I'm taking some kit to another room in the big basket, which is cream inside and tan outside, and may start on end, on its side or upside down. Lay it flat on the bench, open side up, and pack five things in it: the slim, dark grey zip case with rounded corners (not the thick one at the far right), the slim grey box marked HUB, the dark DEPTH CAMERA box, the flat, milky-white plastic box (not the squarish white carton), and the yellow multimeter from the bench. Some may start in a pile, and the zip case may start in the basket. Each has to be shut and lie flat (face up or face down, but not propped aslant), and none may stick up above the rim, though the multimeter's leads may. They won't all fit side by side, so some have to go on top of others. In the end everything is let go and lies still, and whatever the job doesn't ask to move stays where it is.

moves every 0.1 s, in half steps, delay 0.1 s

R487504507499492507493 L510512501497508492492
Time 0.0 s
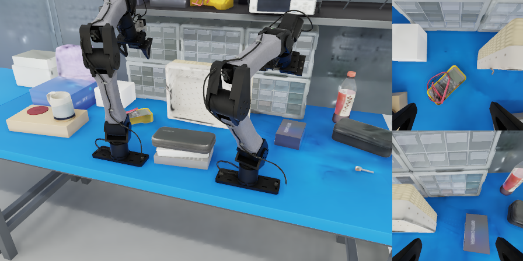C530 R576592516524556579595503469092 L444593558512588545596501472092

R475506514496484516493 L518524504493516485492
R463516526493476524477 L530536507490524473477
R454516533492468531480 L537540511491528466481
R451520539492464534469 L544540515494530460469
R447520540490462535478 L550536518495532456478
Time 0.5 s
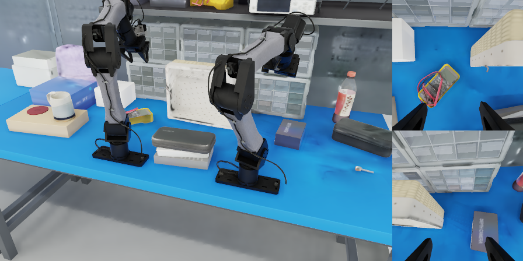C530 R574596520512562577596512476061 L446599558524589538593490465061

R445520539492462537468 L557532525498530453467
R442514539493462538478 L561530529500530452478
R445516539493462538473 L568526533500530452473
R444518537492462540483 L571522536501532453484
R444520537493462541485 L571512539504532453484
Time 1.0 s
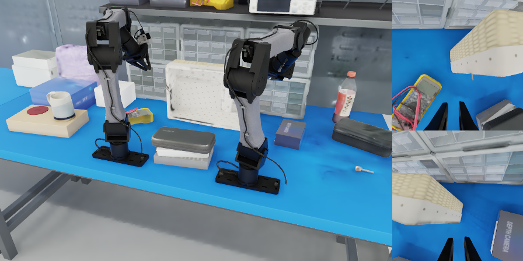C530 R569605529483569570594532491011 L454607562549582528582466454011

R445516533493466541494 L567506538504530456493
R451506522496472533500 L554496528505524463500
R456502516497476528500 L545494522504520467500
R461498514500480525500 L541492518504518470500
R465500516497482525500 L540494517501518473500
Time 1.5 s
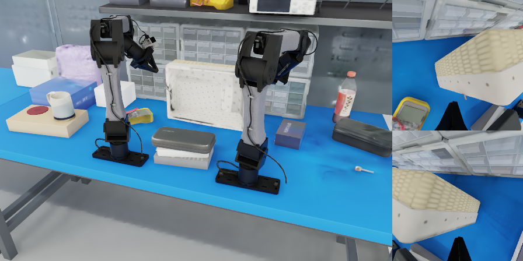C530 R563611535462568562588548502000 L461611569566572520569451447000

R468502513497484523500 L535494515501516476500
R475498509497488520500 L528492508500512480500
R482496504497490514500 L520488503500508486500
R486498503499494513500 L517488500498506487500
R489500503497494511500 L516494498496506490500
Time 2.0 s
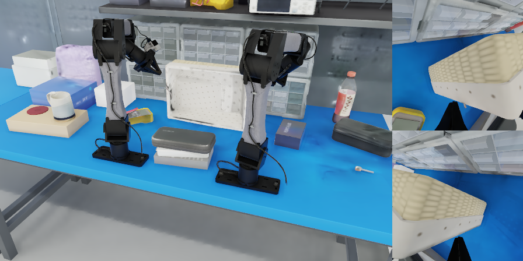C530 R562614538455567559584554504000 L464614571572568515564445446000

R489502500497496511500 L513496498496506490500
R487500499497496511500 L514492497496506490500
R487496499499496510500 L513488496499506490500
R486496497499496510500 L514484497499504490500
R486496497499496510500 L514484497501504490500
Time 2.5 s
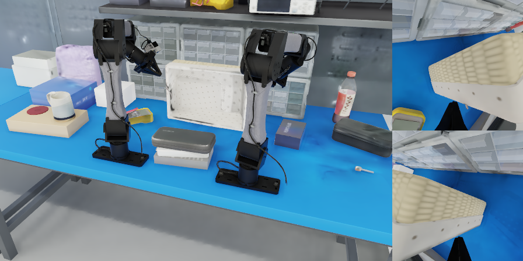C530 R562615538454567558584554503000 L464616571572568514563444447000

R487494499499496510500 L514484497500504492500
R487496499499496510500 L513484496499504490500
R487494499499496510500 L511484497500504492500
R490494499499496507500 L510490496499504493500
R493492499 L507496493496504496500
R496494499 L504502493
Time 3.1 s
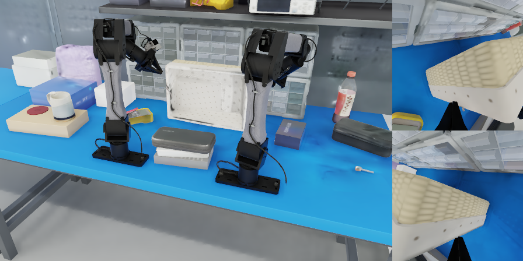C530 R561614538451566557582557504000 L465613572575565514561443445000

R496498499 L500502494
L499502496
hold
hold
hold
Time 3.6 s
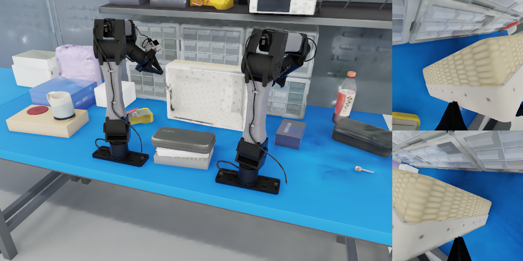C530 R561614538450565557581558505000 L466614571575565512559441445000

hold
R496508504501502499500 L507508501501498501500
R493514507 L514516503503498503500
R486522509501504499500 L523522500
R485528507500506497500 L525528497
R483518509501508499500 L524516496504494501500
R485502510504508496500 L521502496507494501500
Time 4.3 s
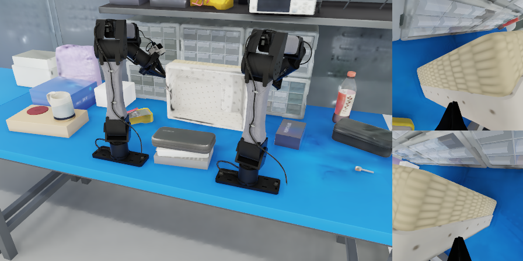C530 R557617539447566554580560505000 L470618569576565508558439446000

R485482507506506497500 L520480491506496500500
R480470500506502500500 L518466487504498496500
R477470500507498504500 L520466483503502494500
R475468500510496507500 L522466483506504491500
R475468500510496507500 L521466484506504491500
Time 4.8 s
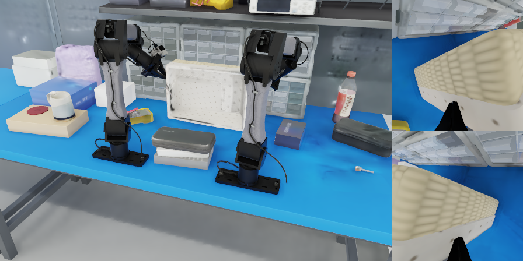C530 R555618539448566554580560503000 L471618569575565509559439447000

R475468500510496507500 L521466484506504491500
R475468500510496507500 L521466484506504491500
R475468500510496507500 L521466484506504491500
R476470499511496506500 L521466484506504491500
R477472500510496504500 L523466486506504491500
R479480502509494506500 L523470486504504490500
R482490504504494507500 L523476488503506489500
R483496506504494507500 L524482490500506489500
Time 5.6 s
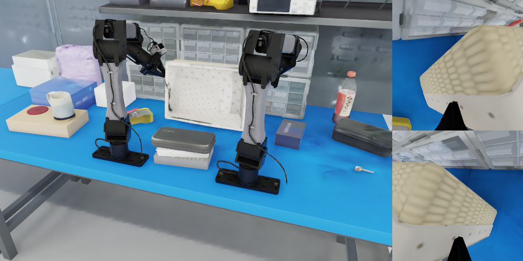C530 R555615539450565556581559504000 L471616569574567511561441447000

R483496506504494507500 L525482488501506487500
R483496506504494507500 L524482490501506487500
R483496506504494507500 L524482490501506487500
R483496506504494507500 L525482488501506487500
R483496506504494507500 L524482490501506487500
R483496506504494507500 L525482488501506487500
R483496506504494507500 L525482488501508487500
R483496506504494507500 L525482488500508489500
R483496506504494507500 L524482490500506489500
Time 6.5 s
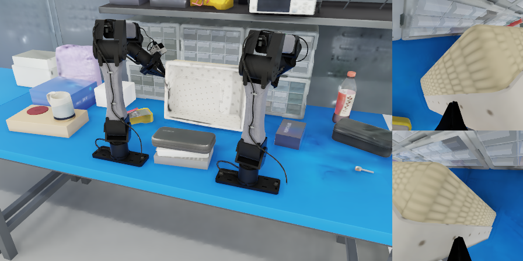C530 R555615539450565556581559504000 L471616569574567512561441447000

R480474486504492507500 L517472466494504486500
R476454471504492510500 L509462448490502487500
R476452471504492510500 L508462446487502487500
R473456459504492510500 L505464435489500486500
R473470456503492511500 L504470436490500487500
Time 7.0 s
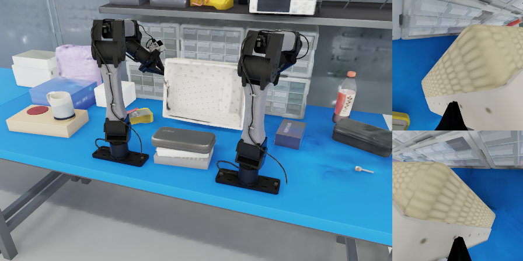C530 R554611536450565557581558504000 L470613566573567513562442447000

R473480454502492513500 L502474435491500486500
R474486455500492511500 L502480441490500487500
R473494459499492513500 L504488448487500487500
R476500468497492514500 L505496458487500487500
R481496473501494510500 L505488460496502487500
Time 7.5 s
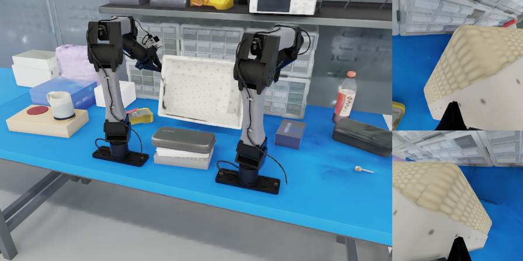C530 R552606530451565558582557506000 L468607559573566516563443447000

R486490475504496507500 L505476460503502489500
R486490477504496507500 L505478466503502489500
R486496483501496507500 L507486473500502489500
R486506489499494510500 L508500480493502490500
R487510490497494511500 L510508484489504489500
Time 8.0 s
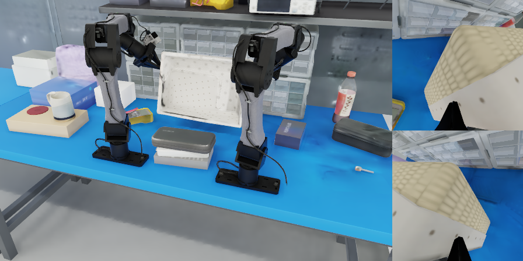C530 R552603528453564560583555507000 L467603555573565521563447444000

R487510490497494511500 L510508484489504489500
R487510490497494511500 L510508484490504490500
R487510490497494511500 L510508484490504490500
R487510490497494511500 L510508484490504490500
R487510490497494511500 L510508484489504489500
R487510490496496513500 L510508484490504490500
R487510490497496511500 L510508484490504490500
R487510490497496511500 L510508484490504490500
R487510490497496511500 L510508484490504490500
R487518487499494510500 L506516483494504489500
R489524486503494508500 L504524482497504489500
R487536476504494507500 L501534473500506489500
R486540472509494506500 L501534470504506487500
R483544469510494507500 L500538466507506487500
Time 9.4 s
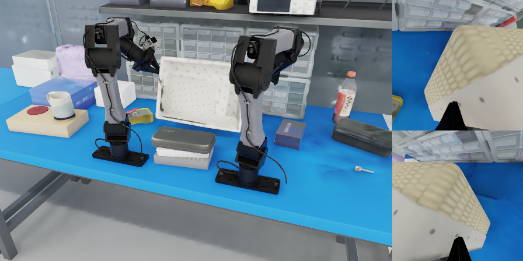C530 R551608525452565558583556506000 L466608552573566519564445446000

R483546472511492506500 L501542465507506487500
R481548479509494508500 L504544470503504486500
R481550485504494510500 L510546476497504486500
R492530511506496508500 L517526506500504486500
R500520531504496507500 L524516524500504489500
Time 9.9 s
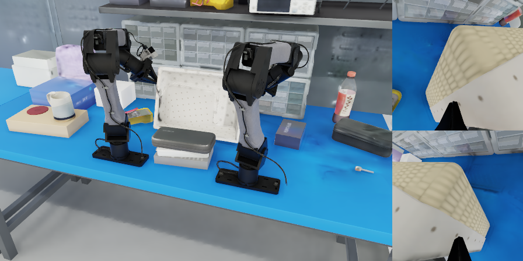C530 R549615520453564561584554509000 L465616547573565521564447444000

R508524552500496508500 L532518545496504490500
R513526572499496507500 L537520565496504490500
R516532583497498509500 L543526576493504490500
R516536586499498507500 L545532580494504492500
R508530561497496506500 L536526555494504492500
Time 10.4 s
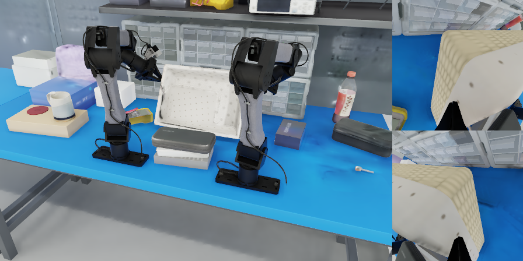C530 R553617531453562563584553511000 L468617558574563523563448442000

R506534562497496506500 L537530553496504490500
R506538568499496507500 L540536559496504490500
R503536557499496507500 L537532548494506492500
R503546559499494507500 L539544549494506492500
R502556561497494509500 L540552551497506492500
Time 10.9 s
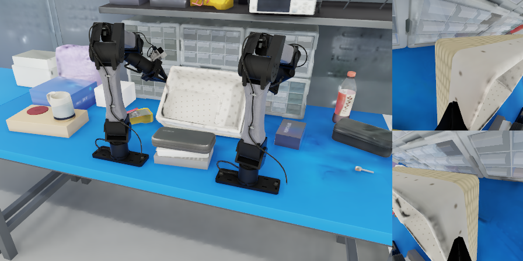C530 R557622542453561563584553511000 L472622570574563523563447443000

R499550552497494509500 L537548539494506492500
R495568540497494509500 L536566529493506493500
R490582527494494509500 L531578517490506493500
R486584520493494510500 L528580508487508493500
R485598510493494510500 L523594497487508493500
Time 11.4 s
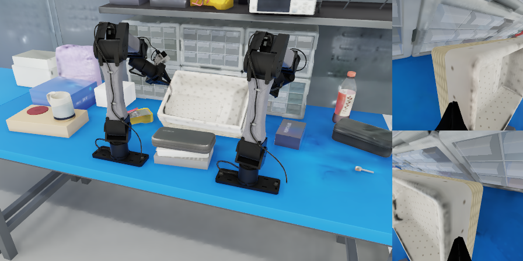C530 R560629551452560564584553512000 L475629578575561524562448441000

R482606496493494510500 L515602487490506493500
R477610480490494510500 L510606470487506493500
R474606472490494510500 L508604460486506494500
R471588469490494510500 L508586458486506494500
R474572472493492510500 L510572456487506493500
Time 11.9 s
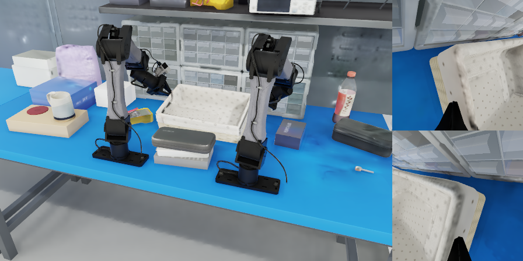C530 R559642550452562563583554510000 L474642578575562524562447442000

R476550482496492510500 L512550465487508493500
R477536489496492510500 L515536470486508492500
R479528490496492510500 L515530473486508492500
R479528490496492510500 L515530473486508492500
R489530489496494507500 L505532477487506493500
R498532487496494507500 L498532482489506494500
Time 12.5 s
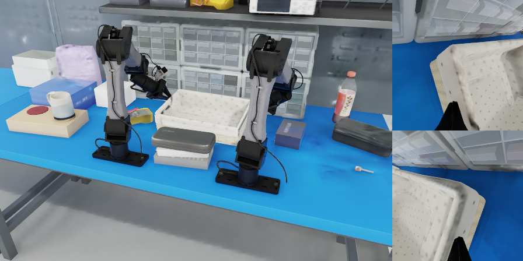C530 R559646548452562562583555509000 L474646577574562524563448442000

R506532486494496506500 L491530486489504494500
R511532486494496506500 L487526487490502496500
R515530487496498504500 L482524493490500499500
R523528488 L476524496490498501500
R527528490494500500500 L470526499492496503500
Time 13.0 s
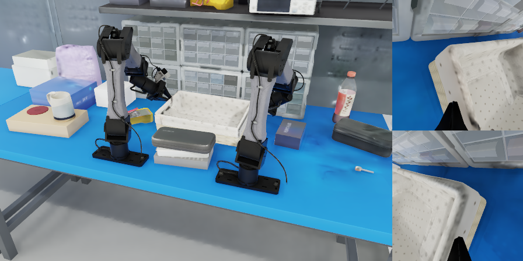C530 R559647547451562561582556510000 L474647576577561521560445441000

R531528491496502499500 L466526503493496504500
R531528494494504497500 L468524507494494506500
R532532493493506496500 L470522510496494507500
R532534493491506494500 L472522512497492509500
R532534493491506494500 L472522512497492509500
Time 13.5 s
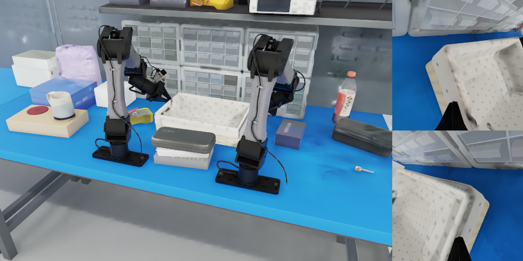C530 R559646547448560561581557513000 L474647575578560519558443442000

R532534493491506494500 L470522513497492509500
R532534493491506494500 L470522513497492509500
R527534493491506494500 L475522512499494507500
R524528493491506494500 L477518512500494508500
R520518494493506493500 L483510511503496508500
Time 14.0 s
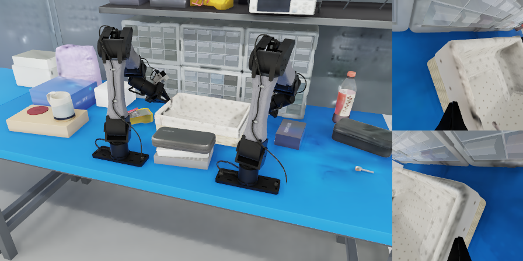C530 R560648547448560561581558512000 L473649575577561518559442444000

R513514496494504494500 L487506510504496507500
R508510497496504496500 L492506509504496507500
R507506499 L493506507503496506500
R504504499 L494504503
L497502503
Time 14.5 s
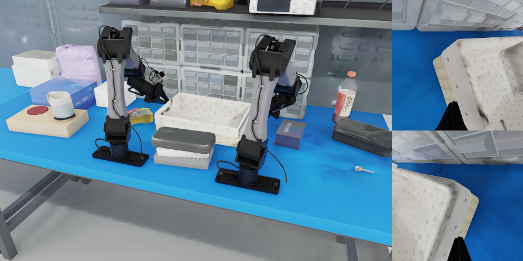C530 R562650546451563560583556510000 L471650575576562519561443444000

hold
hold
hold
hold
R496504470486504500514 L481494485493498507514
R494506441472508500508 L464490468486494517508
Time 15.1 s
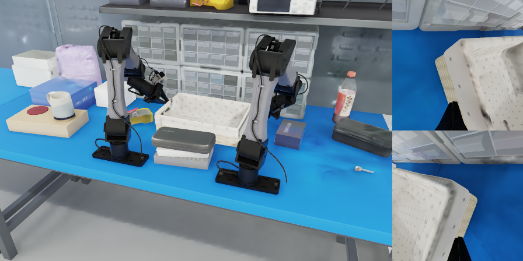C530 R562650546451563560583555509002 L471650576575563520562444444001

R482492418465510499515 L460480441478492523516
R471472407465510496509 L465464421473494524510
R462460407469508497507 L474458413473496521507
R455462408469508497514 L481464403470498521516
R450470409467510499514 L486470394468496521515
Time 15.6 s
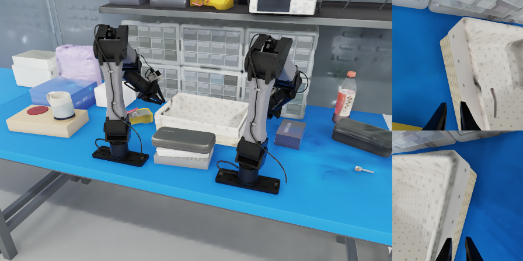C530 R561646535456574552584553496021 L464646567566573517571447454022

R445476410467510499507 L491472390466496520508
R436476414469510497513 L500474383466494520514
R431478416470510496513 L507480375466494520514
R436484423473510496507 L510486384468494519508
R434488424475510497512 L510488387469494517513
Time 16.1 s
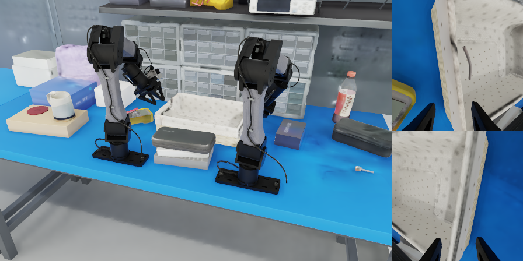C530 R551639522461582542586549485044 L464639552556582511578451461047

R434492424476512496512 L512490385469492517513
R437496430477512497507 L512494388470492516507
R439498428480512497512 L512496388472492517513
R441500428482514496512 L509500388472492517513
R444504431482512496506 L505504392473492516507
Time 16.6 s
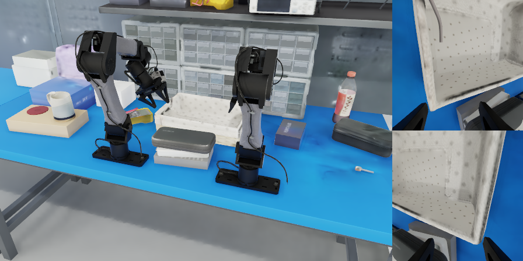C530 R538635511463586535587545479064 L468635536550587504582454466068

R447504428483514497508 L499506390473492516508
R450508428483514497507 L498506388473492516508
R454510427484514499500 L495506391473492516500
R458510425484512499500 L491506390473492516500
R461510425486512500500 L485508390472492517500
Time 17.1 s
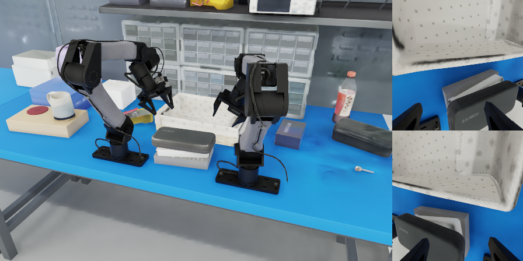C530 R525634499464589529587543476074 L472634518546589496584455470079

R464512425486512500500 L481508391472494517500
R473510431487510502500 L477506401473496516500
R483510441487510502500 L475506414475496514500
R488510452489508500500 L474506427479498513500
R491512458492506500500 L475506437480498511500
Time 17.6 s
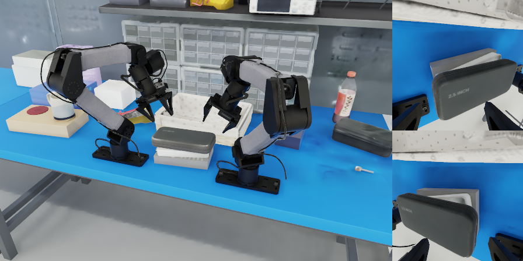C530 R517633487461589522586544474074 L472633502543589486585455473079

R494512463493504499500 L477506444483500511500
R500512475497506497500 L478508456485500510500
R498508482499504499500 L483506466489502509500
R497506489503500500500 L486504472492502506500
R494502489504498501500 L490500473494506503500
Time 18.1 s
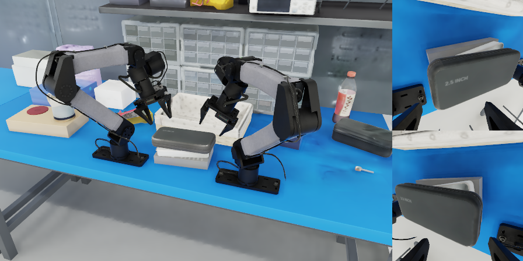C530 R514633482460590519586544473074 L472633497541589482586455475079

R491500492506496503500 L491498475496506501500
R489498492507494504500 L491498477496508501500
R491498494507496504500 L493498479496506501500
R496498499507498504500 L493498482496504501500
R499500501506500503500 L491498483
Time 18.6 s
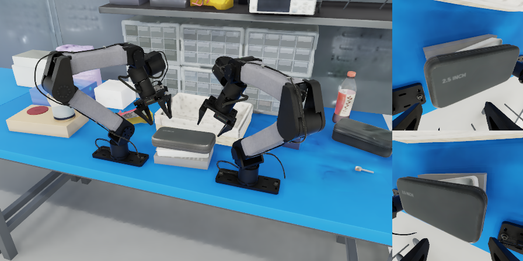C530 R513632480458589518586545477074 L472632495541589481585455472079

L493498485
R497500503506500503500 L491500486
R499500501506500503500 L491500486
L491500486
R497502503 L493500487
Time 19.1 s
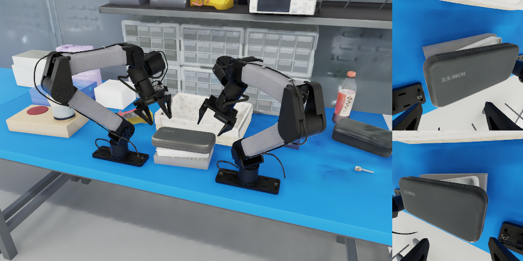C530 R513632480458588520586546477074 L472632495542589481585455472079

R496502504 L496500490
R497500506 L497500494
R497500506 L499500496
R499498504
R499498504
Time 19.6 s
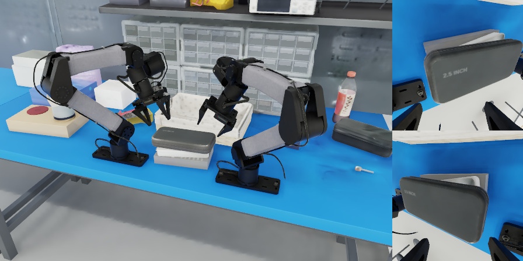C530 R512632480457588521585547478074 L471632493540589480585455472079

hold
hold
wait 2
R493512504500500503500 L507516510506494500500
R485526507499500507500 L513530518510488501500
R482546507496500507500 L520550517513486501500
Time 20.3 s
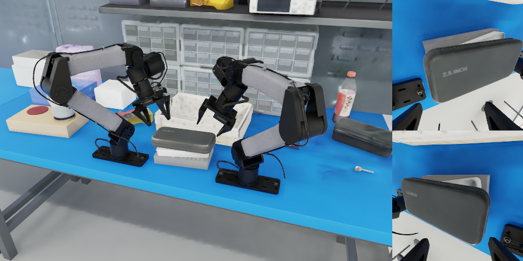C530 R512633481456587521585548478074 L470633492540589479585455473079

R482554507494500506500 L526560522516484501500
R483548509496502504500 L528556522516486501500
R485542510497502503500 L530548524513488501500
R477516514501500504500 L540520522513492493500
R470496519506500508500 L545502519511496489500
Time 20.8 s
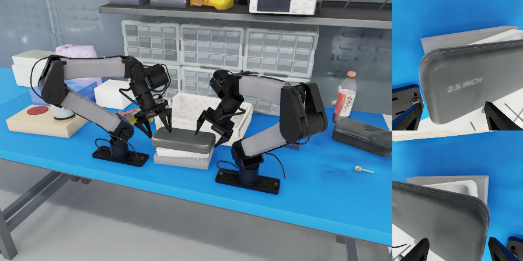C530 R510644481457588518585547475074 L472643489538590479587457475079

R473484516507498510500 L541490518510498487500
R475476514507496513500 L536488521510500487500
R475476514506496514500 L536486521508500486500
R476476516506496514500 L536486521508500486500
R476476516506496514500 L534486520508500486500
R475476514506496514500 L534486520510500484500
R476476513506496514500 L536484521510500484500
R476476513506496514500 L536484521510500484500
R477476514507496513500 L534486520508500486500
R476476513507496513500 L534484520510500484500
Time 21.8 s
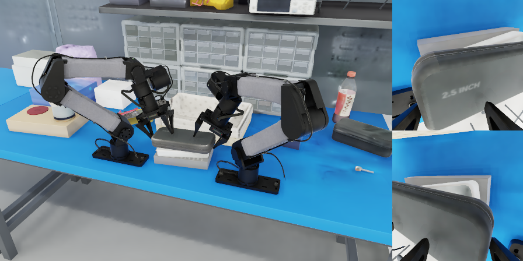C530 R509645481457589518585546475074 L473644489537590480588458475079

R476476513507496513500 L534484520510500484500
R479476513507496513500 L534484520508500483500
R482466510506496511500 L530472518508500486500
R485456507503494511500 L524462515506502489500
R483438506502492513500 L524444515504506487500
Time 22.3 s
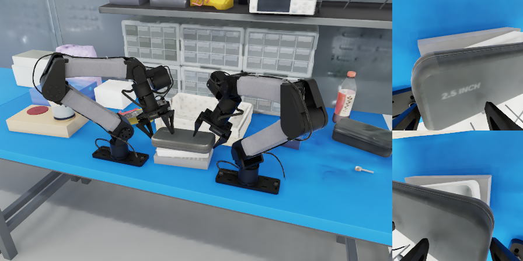C530 R509644481457589517585546475075 L473644490536591480588459476080

R484428502500488511500 L523428508500508486500
R487422507500486511500 L526416511498512484500
R489418514500484511500 L528410514497516483500
R493422533499484510500 L537414531497516480500
R496428544499484510500 L543420542496516479500
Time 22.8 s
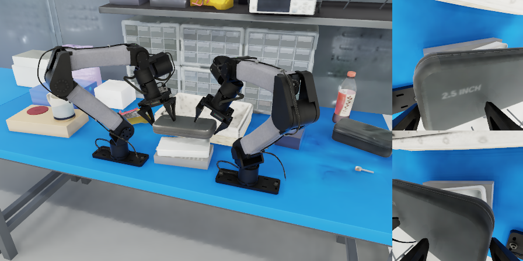C530 R510632487457588519584547474075 L475633496536592485589461475080

R496446550499484510500 L548436548497518477500
R498460548499484510500 L553448549498518476500
R496472538499484510500 L554456539498520473500
R496476544500486508500 L554462542500518475500
R500484551500488506500 L554468550500516477500
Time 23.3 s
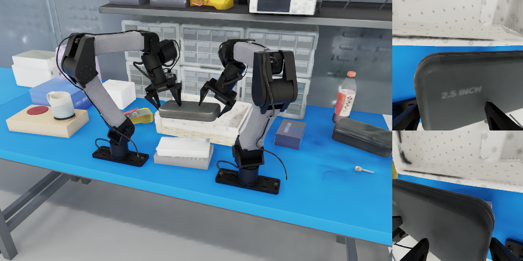C530 R514624502459589519585546472075 L479626512534593489589464474080

R500490545500488506500 L551474545498514479500
R500494551499490504500 L553480549497514480500
R503496557499490504500 L551482550497514483500
R499496547497490503500 L547484538496514484500
R502502547497490503500 L546488536496514484500
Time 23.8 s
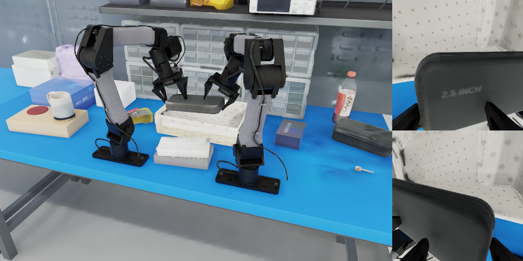C530 R519624516461590519585543471075 L484626527534594491589465472080

R499504541497490503500 L543490531496514487500
R499506541497490503500 L544490532496514487500
R492504523497490503500 L537490514494512486500
R489504514496490504500 L534490505491512486500
R489504509494490503500 L534490500490512487500
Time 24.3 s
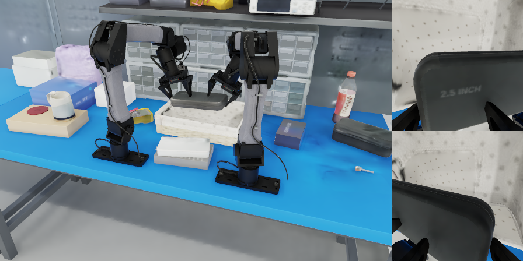C530 R522626527462591519586542470075 L487628538533594492589466469080

R492506511493490504500 L535492501490512487500
R489508506493490504500 L532494495489510489500
R487506502493490504500 L530492490490510487500
R484502499493490504500 L528490488489510489500
R484500493493490504500 L528488483490510487500
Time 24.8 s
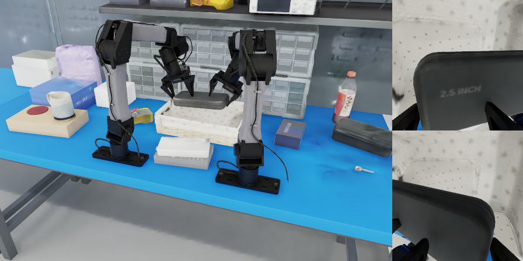C530 R524628532463591519586541469075 L489630543532594492589467469080

R484504490492492503500 L527490481489508489500
R483510486489494503500 L527496479487508490500
R484512487489494503500 L525498480486506492500
R484508485490494504500 L525494477487506490500
R483502483490494504500 L524490476487506490500
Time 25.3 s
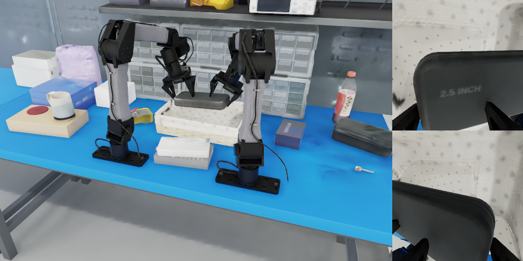C530 R524630534464592517586540468075 L490631545531595491589468469080

R481498482493494504500 L522486474489506489500
R480498480493494504500 L522486474489506489500
R481500479492494506500 L522488472486506489500
R481500479492494506500 L521488473487506490500
R480498478492494506500 L520490472487506490500
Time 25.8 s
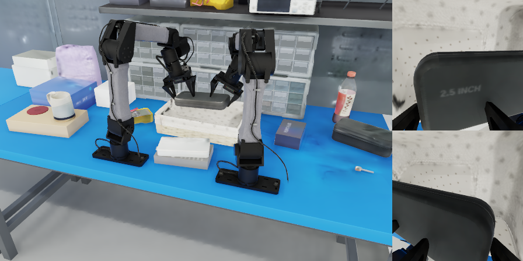C530 R525630534464592518586540468075 L490631545531595492589468469080

R479498479492494506500 L518490470487506490500
R480498478492494506500 L518490470487506490500
R479498479492494506500 L518490470487506490500
R480498480492494506500 L517490472487506490500
R481498485494494506500 L518492476489506489500
